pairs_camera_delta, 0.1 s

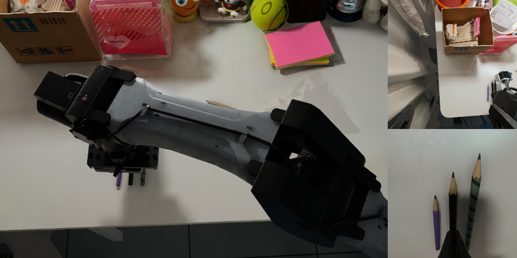R -103 57 726, -1 37 93, 100 3 0, 6. L -326 -114 493, 8 -13 99, 100 1 -8, 95. Camera 709, -6 -35 -93

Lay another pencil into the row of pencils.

R: position x=+0 y=+0 z=+3 rotation rx=+0.2 ry=-0.1 rz=+0.1 grip=-6 | L: grip=+1
